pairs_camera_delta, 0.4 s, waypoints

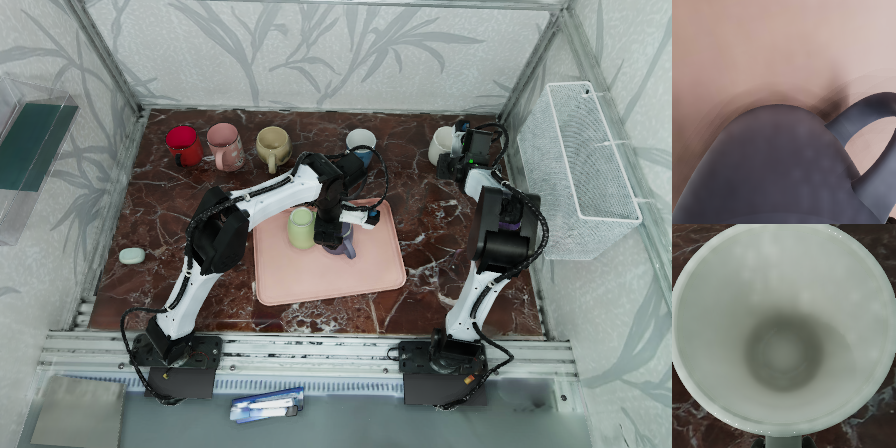R 309 -169 1118, -4 -28 96, 100 5 5, 13. L -2 14 1033, 13 50 86, -13 87 -48, 94. Camera 989, 2 -46 -89

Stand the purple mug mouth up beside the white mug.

R: position x=-1 y=+3 z=+5 rotation rx=-0.1 ry=-0.1 rz=+0.4 grip=+33 | L: position x=-2 y=+5 z=+16 rotation rx=+1.2 ry=-1.0 rz=-0.5 grip=-50
